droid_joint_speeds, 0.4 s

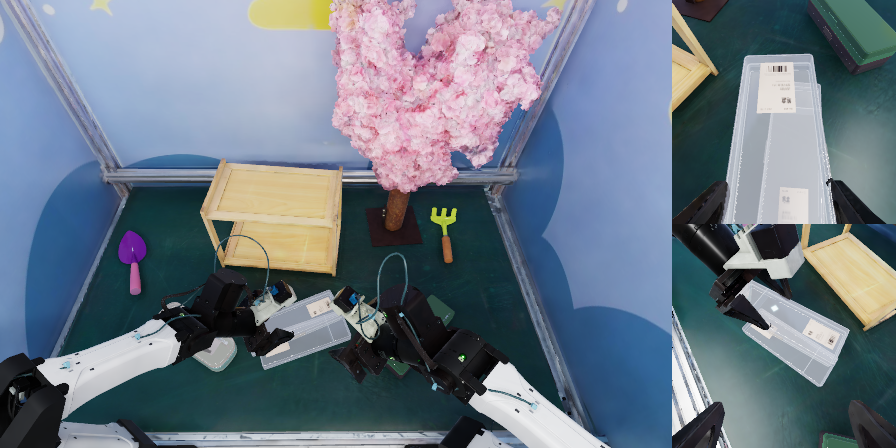R joints 43 51 48 -40 -9 -9, 182 -94 203, 42 62 -67, 83 -56 0, 91. L joints -36 79 41 -7 22 19, 252 44 101, 31 -68 -66, -90 -43 2, 71. Camera -112 -62 890, 63 -1 -78, -1 -100 1

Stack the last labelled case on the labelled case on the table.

[0.00, 0.00, 0.00, 0.00, 0.00, 0.00, 0.00, -0.04, 0.18, -0.18, 0.30, 0.02, 0.02, 0.68]
